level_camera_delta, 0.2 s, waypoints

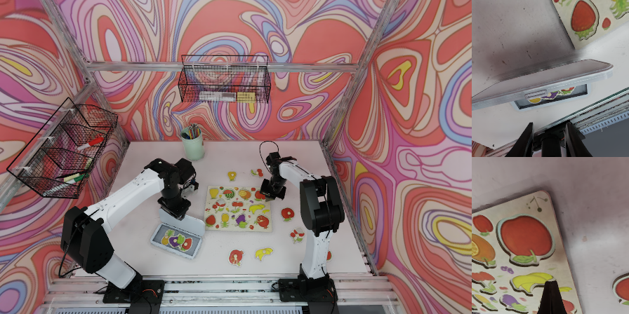R 145 854 477, -19 98 -3, 93 16 -34, 0. L -213 747 347, 0 99 -10, 82 -6 -58, 33. Camera 895, 0 76 65, 100 0 0

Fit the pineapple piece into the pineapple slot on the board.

R500500500500500500500 L470504496506430503501
